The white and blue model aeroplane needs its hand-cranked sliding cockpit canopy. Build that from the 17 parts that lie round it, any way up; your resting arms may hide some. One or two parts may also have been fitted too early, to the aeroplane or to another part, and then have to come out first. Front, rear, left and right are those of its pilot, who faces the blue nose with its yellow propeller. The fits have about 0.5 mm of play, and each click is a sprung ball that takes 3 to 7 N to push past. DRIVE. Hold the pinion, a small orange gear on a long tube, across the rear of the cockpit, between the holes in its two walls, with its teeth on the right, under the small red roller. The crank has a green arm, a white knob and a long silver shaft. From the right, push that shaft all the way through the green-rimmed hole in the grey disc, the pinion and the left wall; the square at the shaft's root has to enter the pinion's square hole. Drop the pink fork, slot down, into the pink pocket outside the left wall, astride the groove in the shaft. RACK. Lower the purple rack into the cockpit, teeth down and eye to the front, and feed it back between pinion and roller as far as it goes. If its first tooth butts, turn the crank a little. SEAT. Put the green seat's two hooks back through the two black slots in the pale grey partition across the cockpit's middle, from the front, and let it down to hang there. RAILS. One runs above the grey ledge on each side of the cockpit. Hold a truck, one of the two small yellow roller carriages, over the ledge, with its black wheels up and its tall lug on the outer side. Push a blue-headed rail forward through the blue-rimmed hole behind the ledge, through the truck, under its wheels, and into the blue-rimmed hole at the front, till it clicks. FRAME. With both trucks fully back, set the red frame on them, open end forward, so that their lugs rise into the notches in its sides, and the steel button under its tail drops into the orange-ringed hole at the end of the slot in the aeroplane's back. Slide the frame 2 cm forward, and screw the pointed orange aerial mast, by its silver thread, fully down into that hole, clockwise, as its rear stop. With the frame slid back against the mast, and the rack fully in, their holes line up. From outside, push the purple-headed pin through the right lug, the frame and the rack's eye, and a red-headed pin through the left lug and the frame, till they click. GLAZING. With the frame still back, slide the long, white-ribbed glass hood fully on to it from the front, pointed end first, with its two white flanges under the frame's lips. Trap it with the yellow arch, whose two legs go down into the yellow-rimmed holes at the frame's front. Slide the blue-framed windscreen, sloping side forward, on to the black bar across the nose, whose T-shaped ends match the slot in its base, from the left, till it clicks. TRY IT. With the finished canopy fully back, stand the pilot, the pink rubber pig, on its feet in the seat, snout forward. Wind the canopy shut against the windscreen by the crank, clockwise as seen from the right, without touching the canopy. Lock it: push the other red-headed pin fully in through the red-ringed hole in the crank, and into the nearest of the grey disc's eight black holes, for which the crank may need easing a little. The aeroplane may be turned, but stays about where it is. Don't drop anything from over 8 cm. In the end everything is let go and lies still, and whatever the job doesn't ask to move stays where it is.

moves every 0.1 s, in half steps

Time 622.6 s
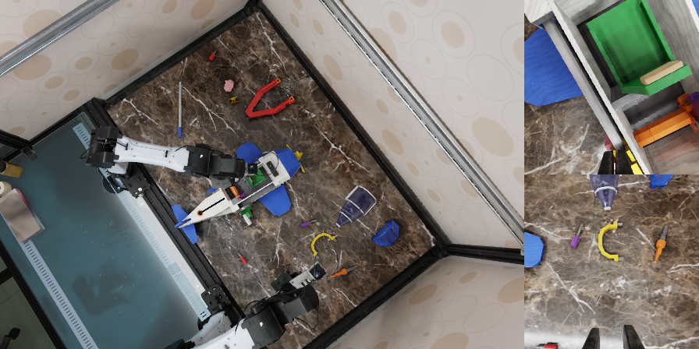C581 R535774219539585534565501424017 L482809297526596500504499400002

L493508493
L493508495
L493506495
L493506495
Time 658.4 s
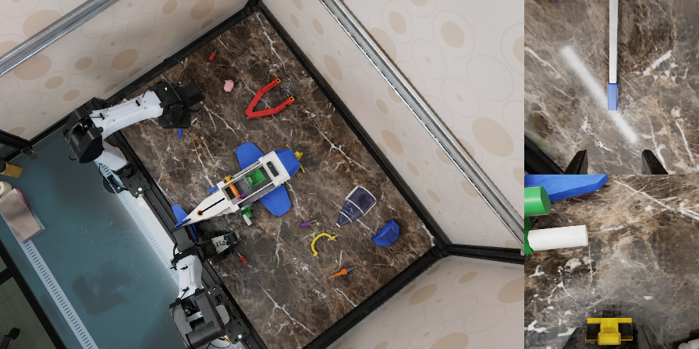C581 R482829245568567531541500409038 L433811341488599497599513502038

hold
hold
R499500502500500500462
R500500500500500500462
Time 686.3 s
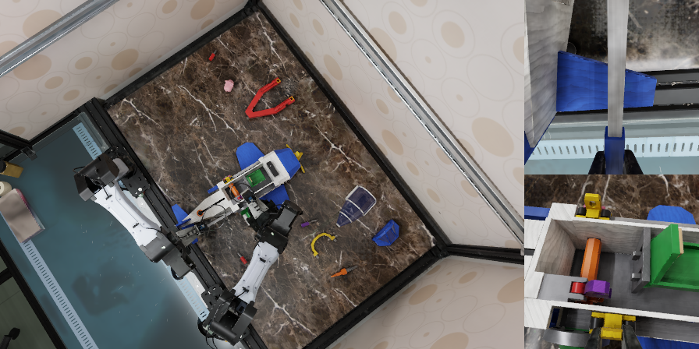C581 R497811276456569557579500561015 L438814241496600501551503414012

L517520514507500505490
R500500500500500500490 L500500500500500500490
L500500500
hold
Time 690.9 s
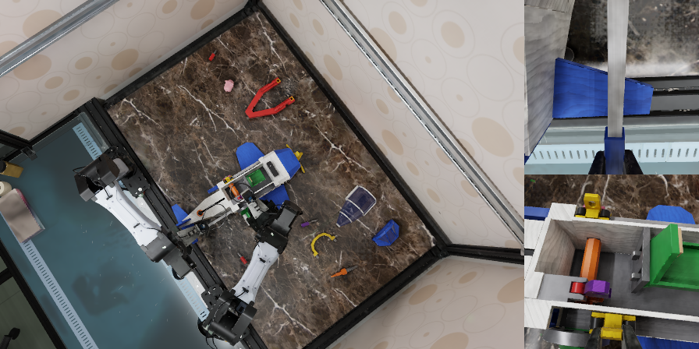C581 R497811276456569557579500561015 L440815242498600501553502415012

L519502518
L516502516
L509502511
L506502509
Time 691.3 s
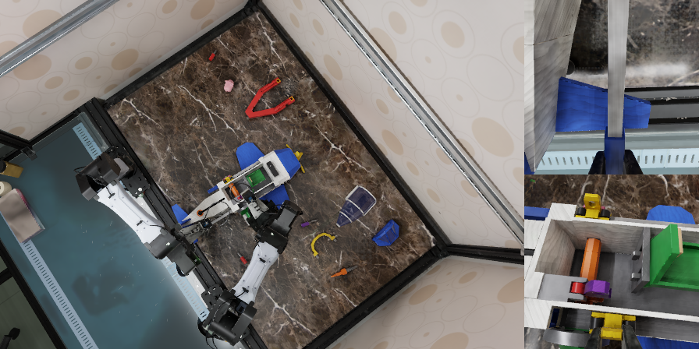C581 R497811276456569557579500561015 L442815243498600500553501415012

L503502507
L503502507
L503502507
L501502506
L501502506
L501502506
L501502506
L501502506
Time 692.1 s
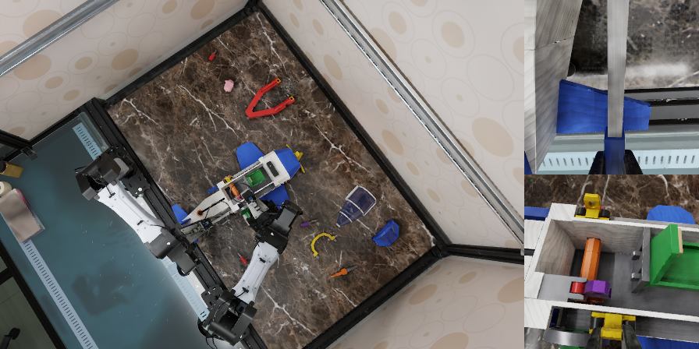C581 R497811276456569557579500561015 L442815243498600500553501415012

L499502504
hold
hold
hold
L504500505
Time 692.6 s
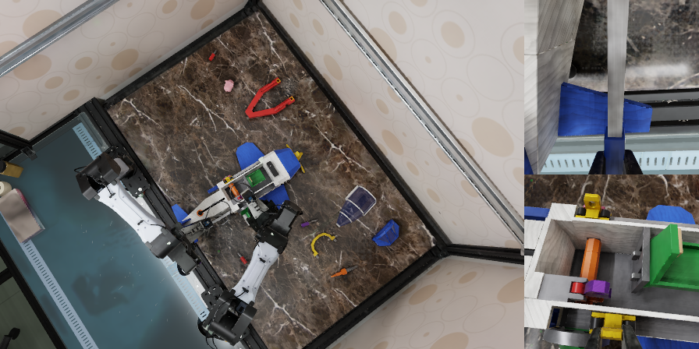C581 R497811276456569557579500561015 L442815244499600501552502415012

L510500507
L510500507
L510498507
L513498507
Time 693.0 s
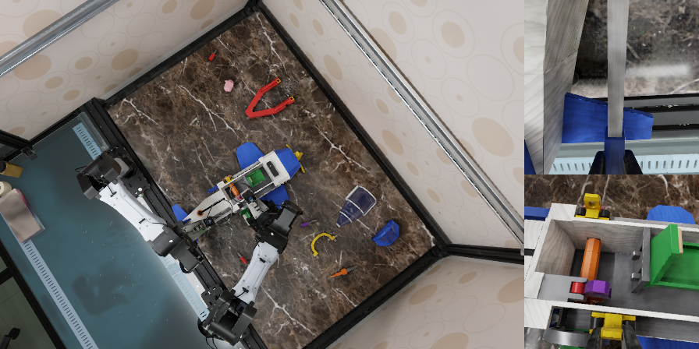C581 R497811276456569557579500561015 L444815245499600501551502414012

L509498504
L513498507
L514498505
L512496504
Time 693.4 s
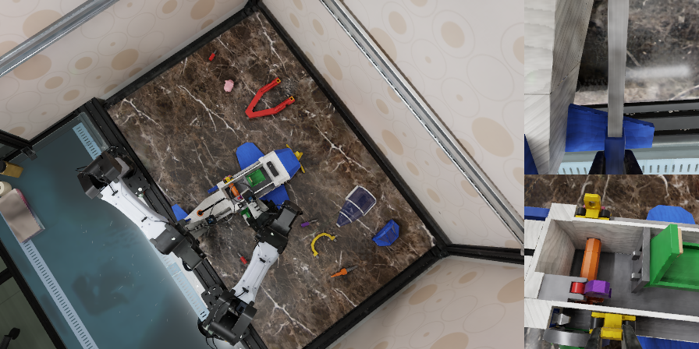C581 R497811276456569557579500561015 L445815247499600501550502414012

L515496503
L516496504
L516496504
L520496507
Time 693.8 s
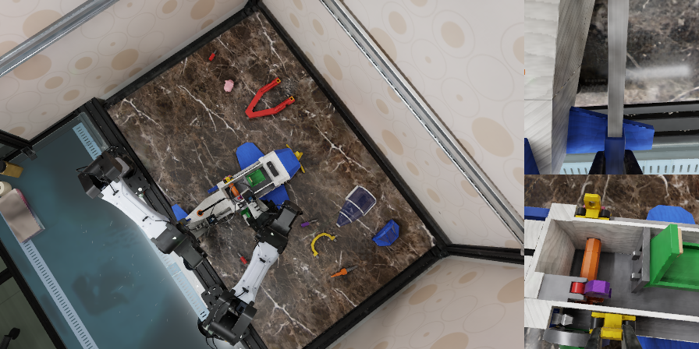C581 R497811276456569557579500561015 L446815247498600501550502414012

L526498509
L500500500500500500490
L500500500
hold
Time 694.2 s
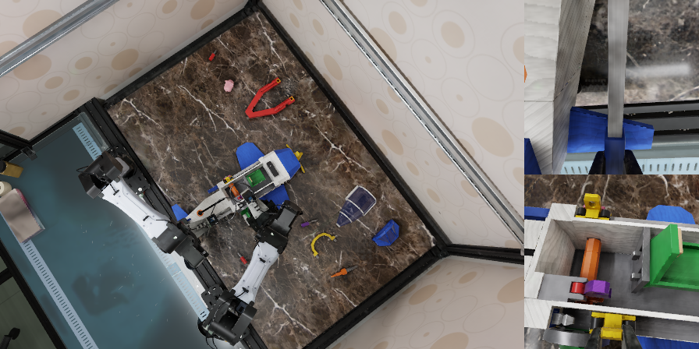C581 R497811276456569557579500561015 L446814247497600501550502414012

hold
L507500500
L514498500501496498490
L518498498501494496490
L523496502501494496490
L528496503501494496490
L533496506502494494490
L537496507500494493490
L540498509501494491490
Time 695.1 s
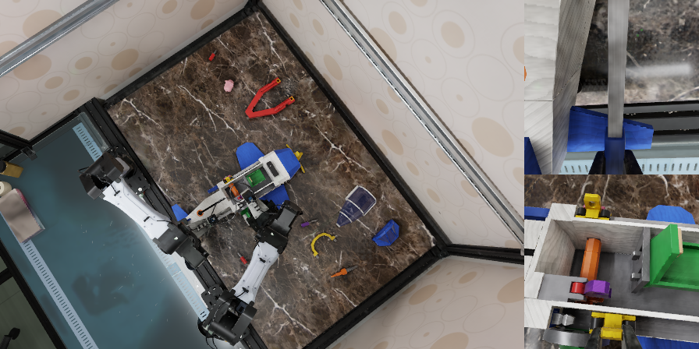C581 R497811276456569557579500561015 L446814247496600501551503414012

L543500511501494491490
L544502514503496490490
L539500511501496491490
L525496506500498493490
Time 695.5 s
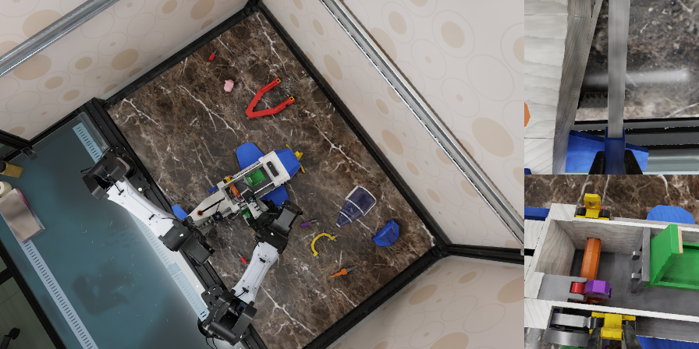C581 R497811276456569557579500561015 L450815249499600502552502414012

L520496502
L522494504
L524494505
L525492506
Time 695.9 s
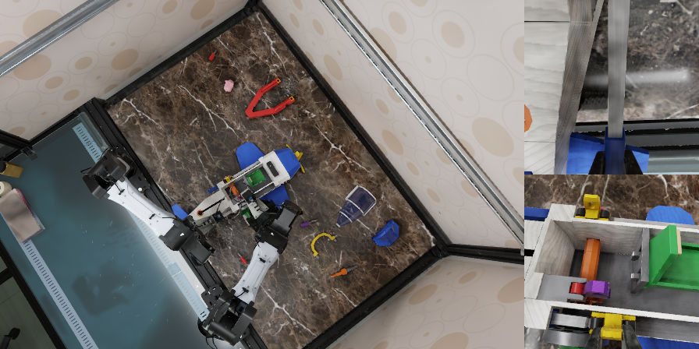C581 R497811276456569557579500561015 L451815249499600502551502414012

L526492504
L528490505
L530488507501496496490
L530488507501496496490
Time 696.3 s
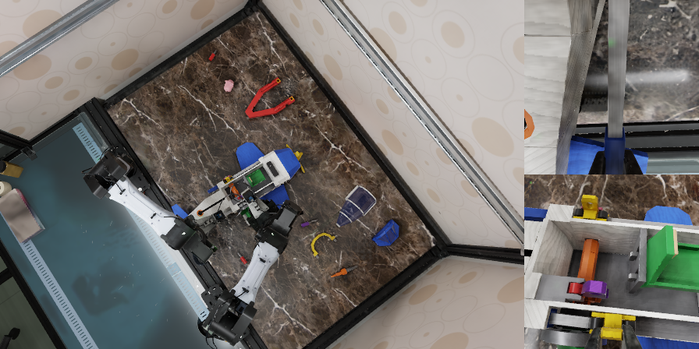C581 R498810276456569558579500561015 L452815250498600502552502414012

R497502498 L530488507499498494490
R497502498 L527490507500498493490
R497502498 L522490504499498494490
R497502498 L524490505499498494490
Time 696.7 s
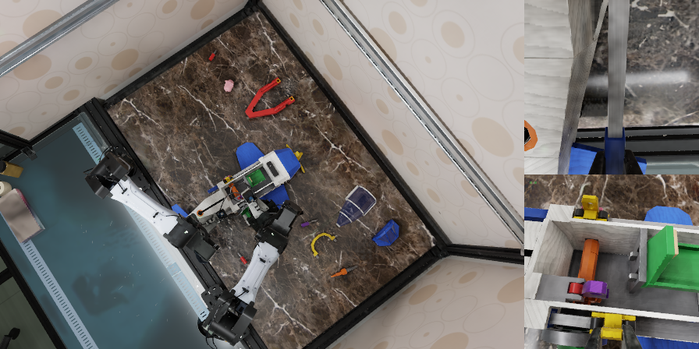C581 R498810276456569557579500561015 L453815251498600502552502414012

L527492507499498494490
R497502498 L530494507500498493490
R497502498 L531496508500498493490
R497502498 L531496508500498493490
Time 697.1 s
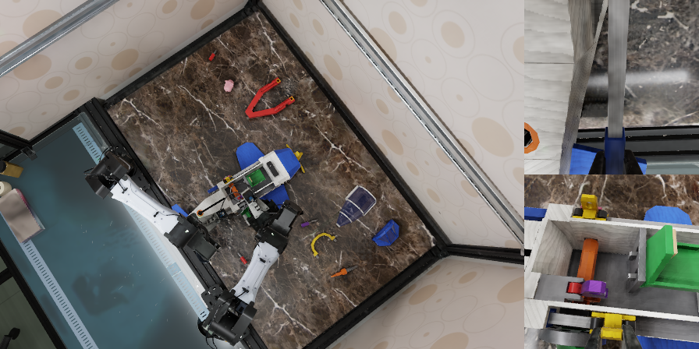C581 R498810276456569558579499561015 L453815251498600501551502414012

R497502498 L533496509502498494490
R497502498 L533496509502496494490
R497502498 L533494509502498494490
R495502497 L530496509501498496490
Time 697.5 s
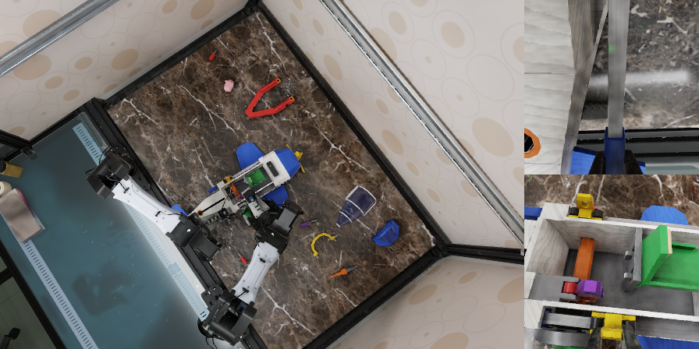C581 R499810276458569558580498560015 L454815252497600501551503414012

R492502497 L530494509
R491502496 L527496507499498494490
R489502495 L523496506499498494490
R489502495 L523496506499496494490
R489500495 L523496506499496494490
R489502495 L523496506499496494490
R489502495 L523496506499496494490
R489502495 L523496506499496494490
R489500495 L523496506499498494490
R489502495 L523496506499498494490
R489502495 L523496506500498493490
R484502491495498507490 L523496506500496493490
R479502488493498510490 L523496506500496493490
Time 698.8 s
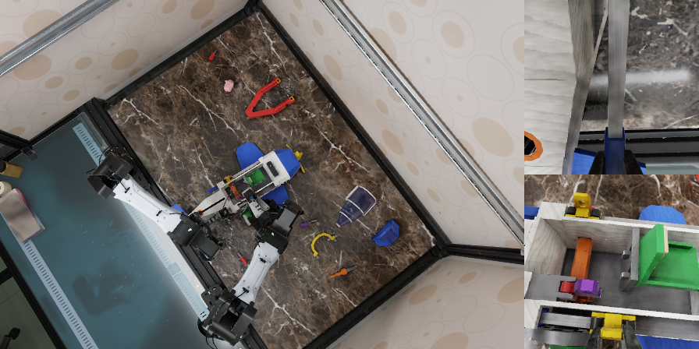C581 R499811277458569559580498560015 L455815252497600501551503414012

R474502484491496513490 L523496506500496493490
R470502481490496515490 L523496506500498493490
R465502477487496518490 L523496506500498493490
R460502474485494521490 L523496506500496493490
R458502472486494520490 L523496506500496493490
R457502471486494520490 L523496506500496493490
R455502470486494520490 L523496506500496493490
R455504470487494518490 L523496506500496493490
R453506469487494518490 L523496506500498493490
R453508469487494518490 L523496506500496493490
R452508468487494518490 L523496506500496493490
R452508468487494518490 L523496506500496493490
R455504470488494513490 L523496506500496493490
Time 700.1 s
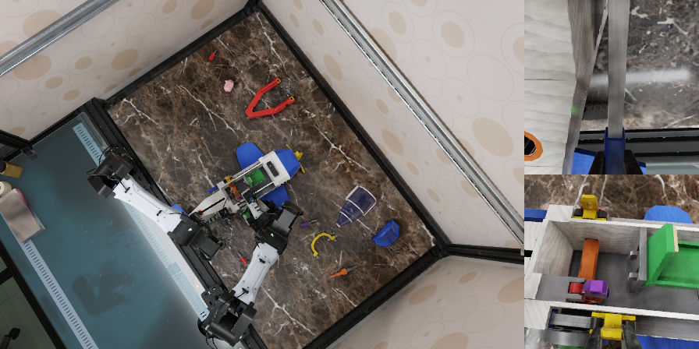C581 R497811276456569558580501560015 L455815252496600501551503414012

R463502476490496510490 L523496506500496493490
R467500477491496506490 L523496506500496493490
R471498479494496505490 L523496506500496493490
R474498481495496504490 L523496506500496493490
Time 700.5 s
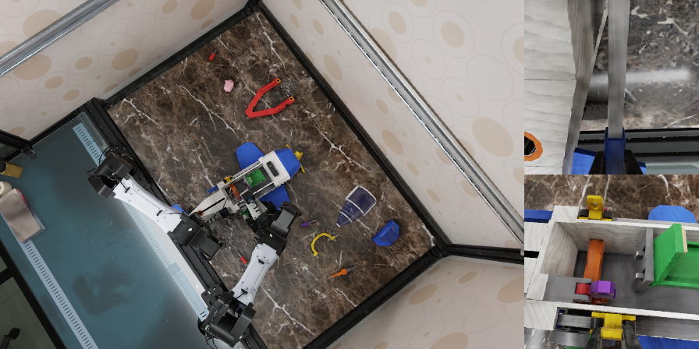C581 R496811275456569558580502560015 L455815252496600501551503414012

R476498483495496504490 L523496506500496493490
R477498484496496502490 L523496506500498493490
R479498485 L523496506500496493490
R479498485497498500490 L523496506500496493490
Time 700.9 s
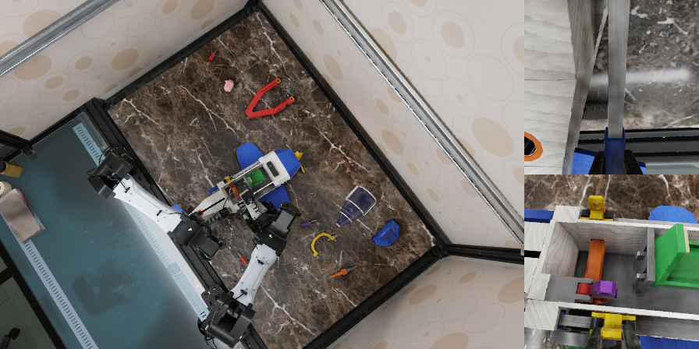C581 R496811275456569558580501560015 L455815252496600501551503414012

R480498486 L523496506500496493490
R483500490 L523496506500498493490
R486502492 L523496506500496493490
R487500493 L523496506500496493490
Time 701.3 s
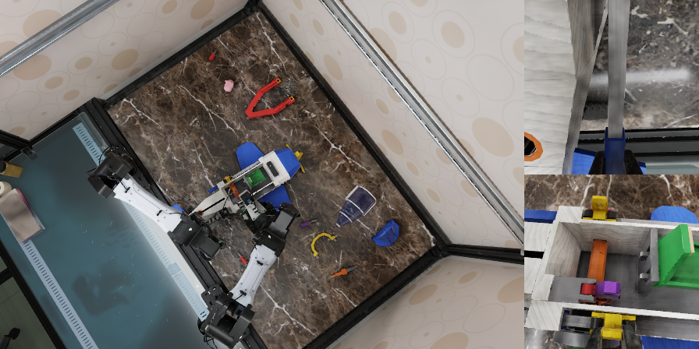C581 R496811274456568558580502560015 L455815252496600501551502414012

R487500493 L523496506500496493490
R487500493 L523496506501498491490
R487500493 L523496506501496491490
R489500495 L523496506501496491490
R489500495 L523496506500496493490
R489500495 L523496506500496493490
R489500495 L523496506503496492490
R490500493 L523496506501498491490
R492500494 L523496506501498491490
R491500496 L523496506501496491490
R491500496 L523496506503496492490
R491500496 L523496506503496492490
R492500494 L523496506501496491490
R492500494 L523496506501498491490
R492500494 L523496506501498491490
R492500494 L523496506503496492490
R492500494 L523496506503496492490
R492500494 L523496506501496491490
R492500494 L523496506503496492490
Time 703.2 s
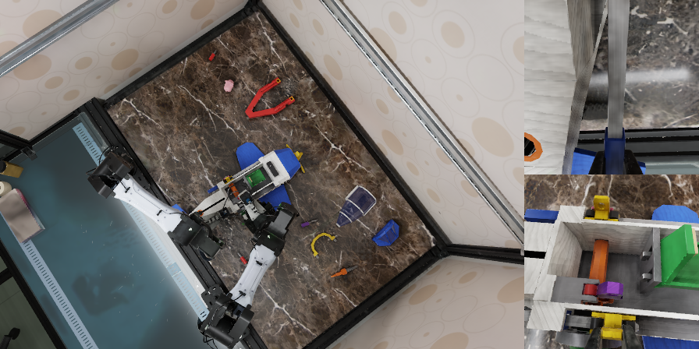C581 R495811274456569557580501560015 L455815252496600500551502414012

R493500495 L523496506501496491490
R493500495 L523496506501496491490
R493502495 L523496506501498491490
R493502495 L521496508503496492490
R493502495 L521496508503496492490
R497500498499498502514 L523496506503498492490
R498500499 L523496506503496492490
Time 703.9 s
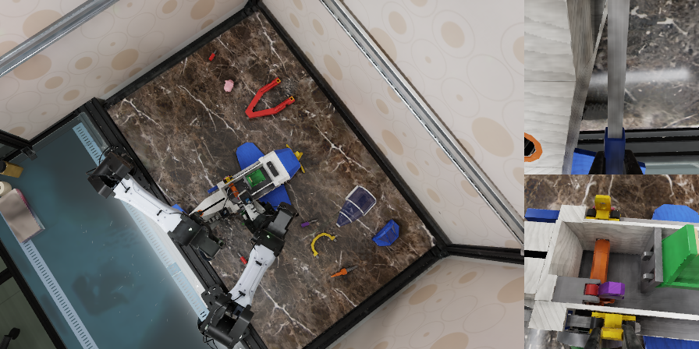C581 R494811273455570555580504561021 L455815252496600500551502414012

R503500502499498502512 L523496506501496491490
R524494517505502496500 L516496504502498494490
R531492522507504493500 L516496504502498494490
R536492528510506490500 L515496503502498494490
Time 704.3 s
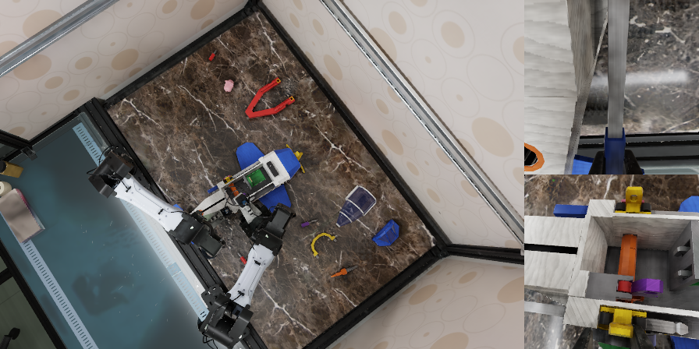C581 R490812270450570551578510562027 L456815253497600500552502414012

R540490534513506489500 L510496500502498494490
R542490535514506488500 L507494497
R542490535514506488500 L506494499
R542490535514506488500 L506494499
R542490535514506488500 L506494499
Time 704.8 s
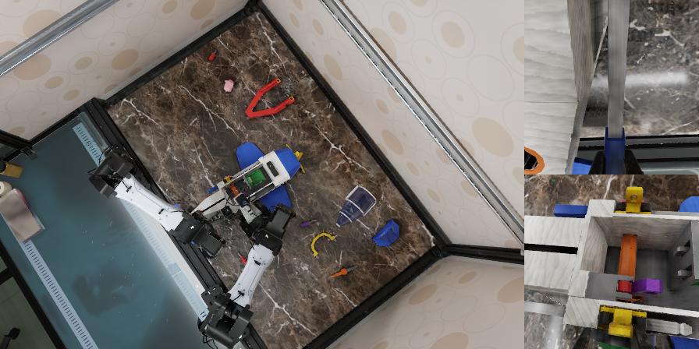C581 R490812270450570551578510562027 L457815253498600501552502414012

R542490535514506488500 L506494499
R538492532513506489500 L506494499
R535492530513506489500 L506494499
R530494524511506491500 L506494499
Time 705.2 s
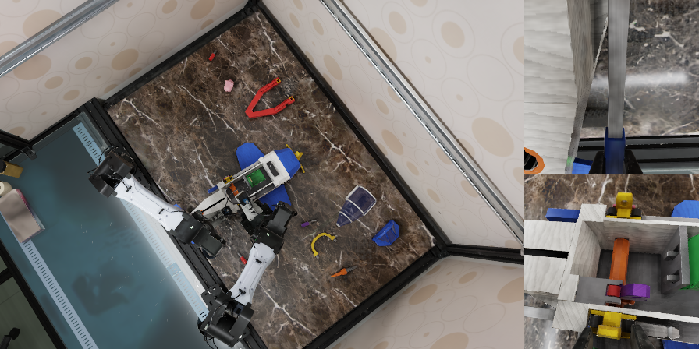C581 R492811272451570552578508562027 L457815253498600501552502414012

R526496519509506491500 L506494499
R526496516509506491500 L506494499
R524496515507506493500 L504494498
R522496514507506493500 L504494498
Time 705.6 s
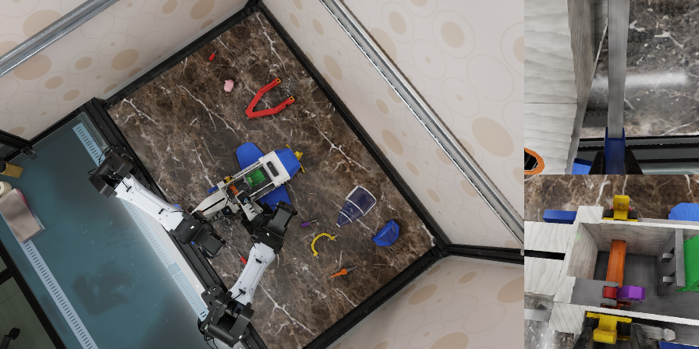C581 R492811273451570553578507562027 L457815253498600501552502414012

R522496514507504493500 L504494498
R522496514507506493500 L506494499
R522496511506506492500 L504494498
R522496511505506493500 L506494499
R522498511505506493500 L506494499
R522496511505504493500 L506496499
R522496511505506493500 L504496498
R522496511505506493500 L504494498
R522496511505506493500 L504494498
R522496511505506493500 L506494499
R522496511506506495500 L506496499
R519496511506504495500 L506496499
R516496509506504495500 L504494498
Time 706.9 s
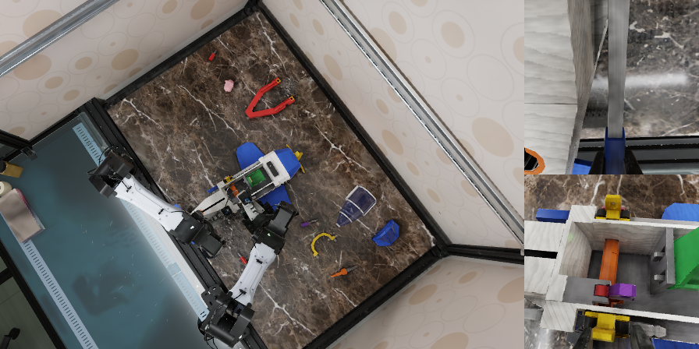C581 R493811273453570554579505562027 L457815253498600501552502414012

R511498508 L504496498
R510498507 L504496498
R508498506 L504494498
R507498505 L504494498
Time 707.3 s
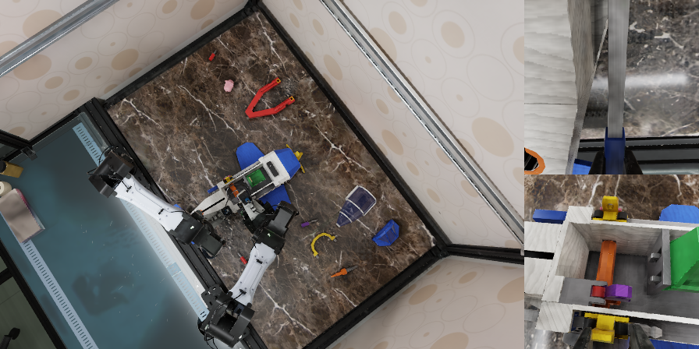C581 R494811274454570555579504562027 L457815253498600501552502414012

R508500503 L504494498
R506500502 L504494498
R506500502 L504496498
R504500501 L504496498
R504500501 L504496498
R504500501 L504496498
R504500501 L504496498
R504500501 L504496501
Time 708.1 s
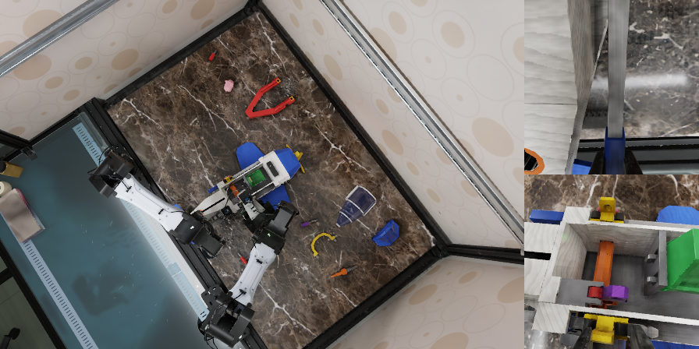C581 R494811274454570555579503561027 L457815253499600501552502415012

L504496501
L503496500
L503496500
L503496500
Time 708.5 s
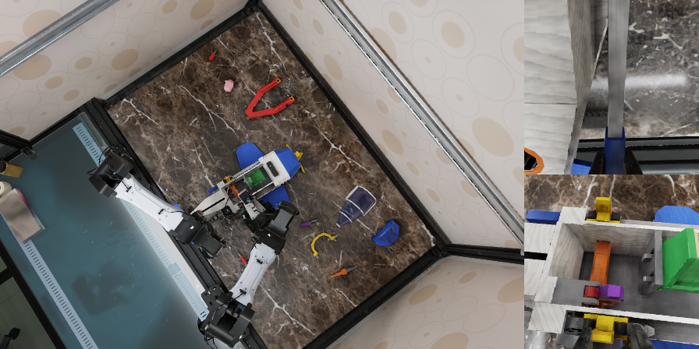C581 R495810275455569556579502561027 L457815253499600501552502415012

L503496500
L503496500
L503496500
L503496500
L503496500
L502496501
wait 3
R503494495
R506490492
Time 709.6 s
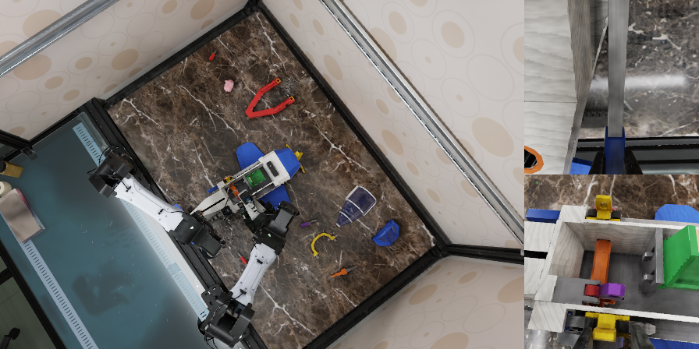C581 R495811274455570556580503560027 L457815253499600501553501415012

R512480484
R515468476
R517456473501496498479
R520446472504496498479
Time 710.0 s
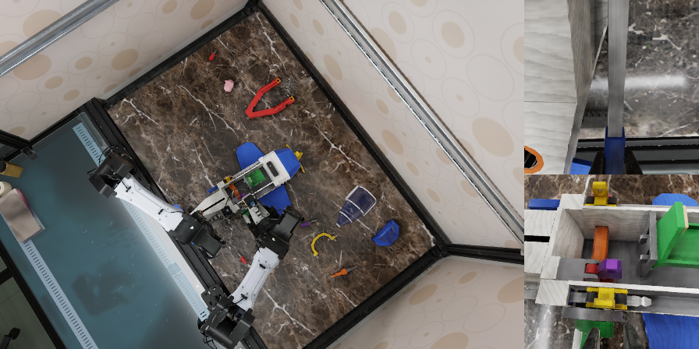C581 R499809270456571555581505558011 L457815253499600501553501415012

R512454484506494499489
R501466491504494501500
R504476508491504509500
R514478522481516513500
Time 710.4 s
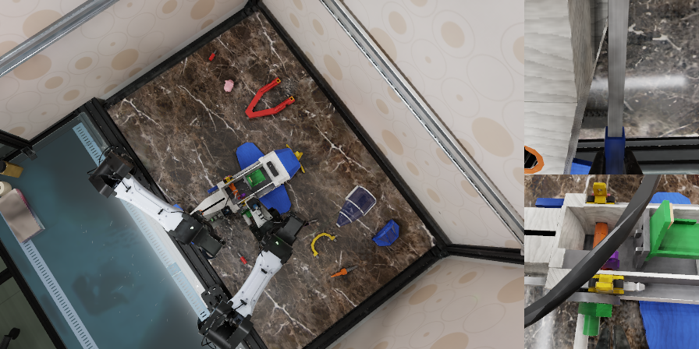C581 R501805269457571555582505557003 L457815253499600501553502415012

R535480537465534522500
R545496540447548529500
R549510535436560535500
R546514528430566536500
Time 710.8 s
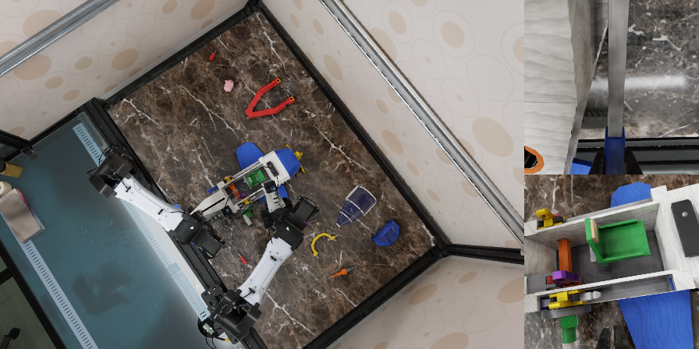C581 R510802276461577550591524534003 L457815253499600501553502415012

R540516519427570534500
R536518516426572531500
R530522509427574529500
R526526504427574526500
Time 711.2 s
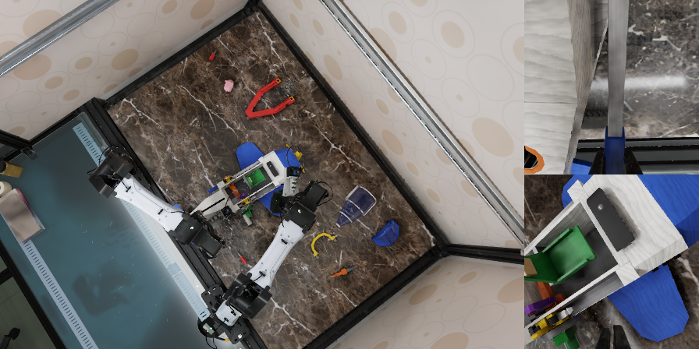C581 R519803281466586538591541491003 L458815253499600502553502415012

R526534499426576524500
R526540494427578519500
R515582489438564515500
R506620485449550513500
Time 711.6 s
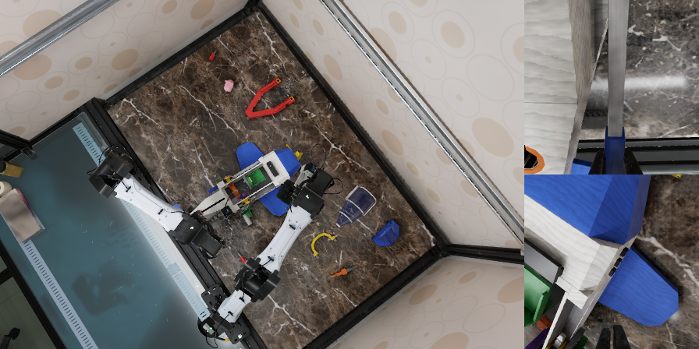C581 R525810283469592524577539449003 L458815253500600502552502415012

R496628485464530509500
R493620493478516504500
R497588505490506500500
R498560513
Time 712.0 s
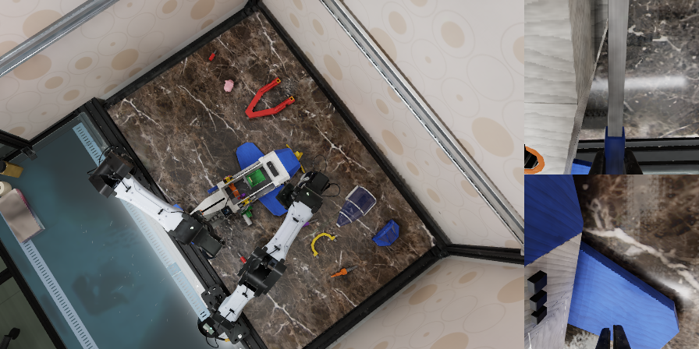C581 R525825280468593516569535436003 L458815253500600502552502415012

R498542513
R494538508
R490534503
R489530502494496501500
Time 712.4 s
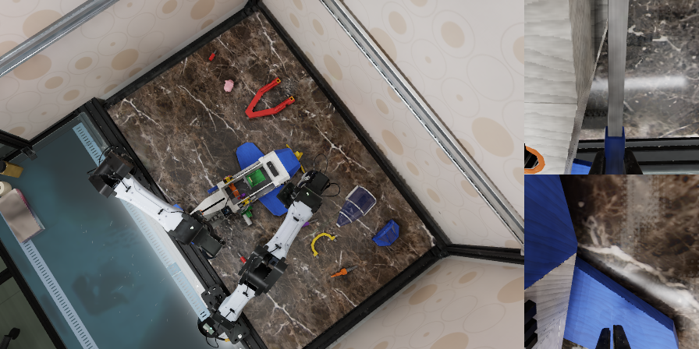C581 R526827282470593519569535437003 L458815253500600502552502415012

R488526499494496501500
R487524498493496503500
R487524498493496503500
R487522498493496503500
R487522498493496503500
R487522498493496503500
R487522498493496503500
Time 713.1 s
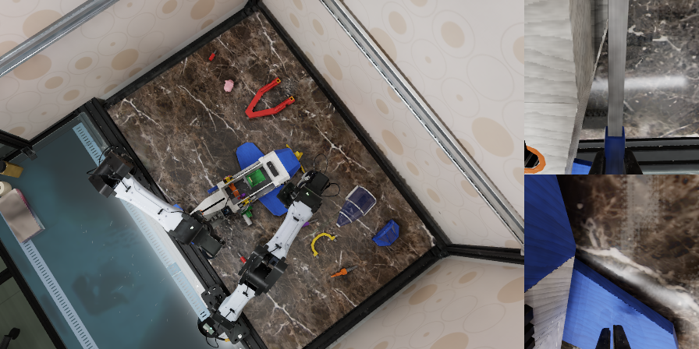C581 R526828282470593519569535437003 L458815253500600502552502415012

R487522498493496503500
R488520499494496501500
R491510499
hold
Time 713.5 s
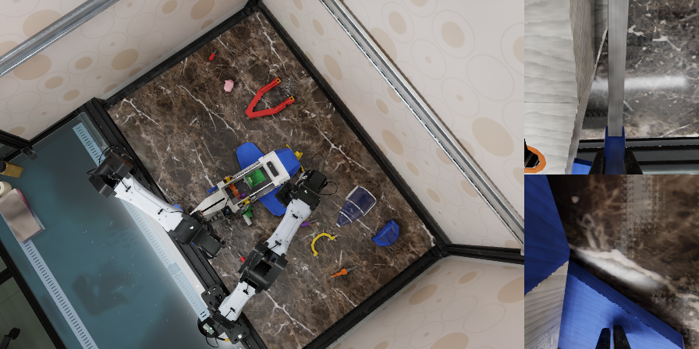C581 R524831282469594516570534437003 L458815253500600502552502415012

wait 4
R500502500
hold
hold
hold
R495512504
R495516504
R493516503
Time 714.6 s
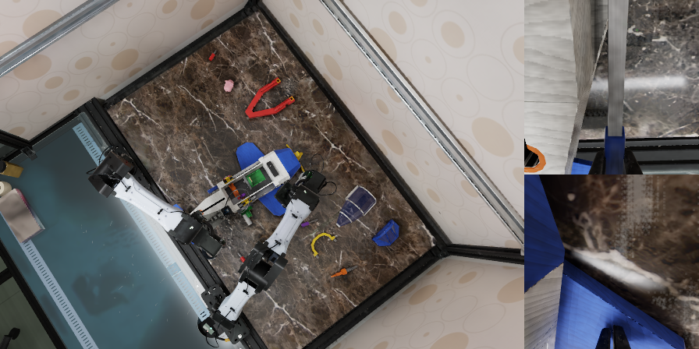C581 R524832281469594515570534437003 L458814253500600502552501415012

R494518505
R490524503
R489528505
R488532503
R487536505
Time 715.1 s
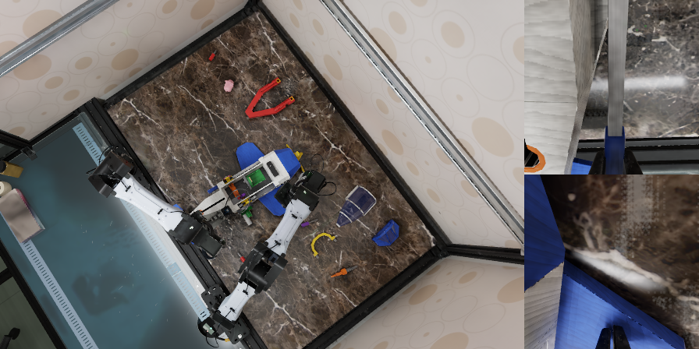C581 R524832281469594516570534437003 L458814253500600502552501415012

R487536505
R485540507
R485542507
R483546507
R483548507
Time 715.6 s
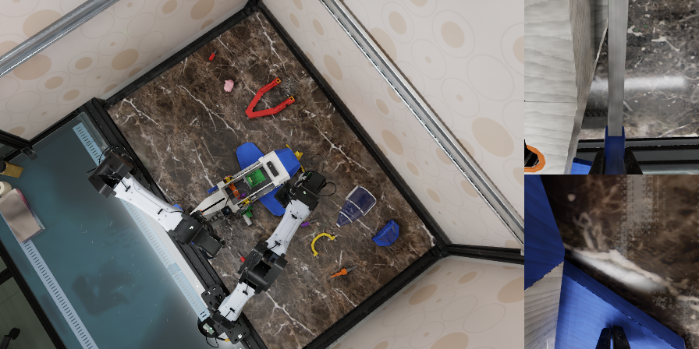C581 R524832281470594516570534437003 L458814253500600501552501415012

R481552509
R481554509
R480556508
R479558509
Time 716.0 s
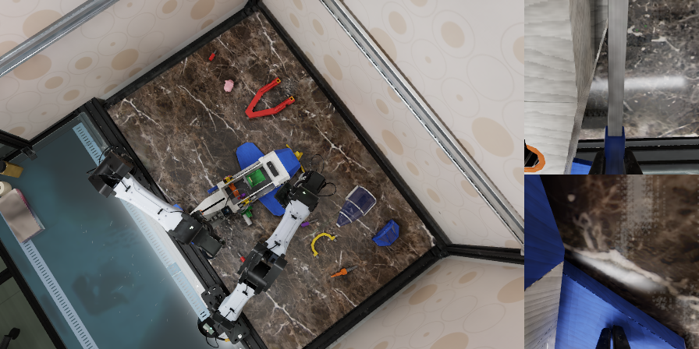C581 R524832281470594517570534437003 L458814253500600501553501415012

R479560509
R479562509
R477564511
R477566511 L505504503
R476568510 L510504507501500498490
R476570510 L513506509501500496490
R475570511 L517506514
